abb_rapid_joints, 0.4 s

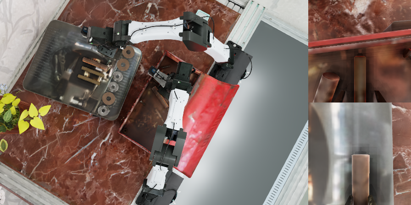R joints 27 123 106 -49 8 16, 464 -90 111, 41 6 -91, 16 -99 0, 17. L joints -74 122 84 -42 -24 -65, 185 -86 23, 43 -4 -90, -11 -99 -1, 31. Camera 102 123 1292, 6 -10 -99, -86 -51 0
T_ROB_R: MoveAbsJ [27.3,123.3,105.7,-49.2,7.7,16.3], vmax, fine, tool0;
T_ROB_R: g_MoveTo 17.0;
T_ROB_L: MoveAbsJ [-73.6,121.6,83.5,-41.9,-24.3,-65.1], vmax, fine, tool0;
T_ROB_L: g_MoveTo 31.5;

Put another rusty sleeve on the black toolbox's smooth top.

T_ROB_R: MoveAbsJ [27.3,123.3,105.0,-47.9,7.8,16.3], vmax, fine, tool0;
T_ROB_R: g_MoveTo 0.0;
T_ROB_L: MoveAbsJ [-73.7,121.9,83.4,-41.8,-24.0,-65.2], vmax, fine, tool0;
T_ROB_L: g_MoveTo 32.0;
